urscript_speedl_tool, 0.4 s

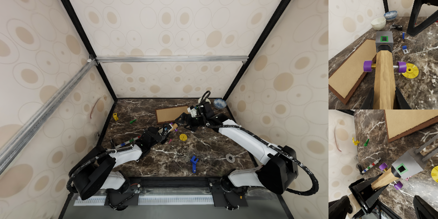R 109 589 365, -70 65 28, 67 74 -4, 92. L 29 660 352, 68 37 64, 60 24 -77, 28. Camera 799, 0 77 63, 100 0 0

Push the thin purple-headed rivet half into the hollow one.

speedl(in_tool([0.012, -0.034, 0.002, -0.40, -0.01, 0.57]), a=5) # right
rq_move(8) # right
speedl(in_tool([0.000, 0.000, 0.000, 0.00, 0.00, 0.00]), a=5) # left
rq_move(255) # left
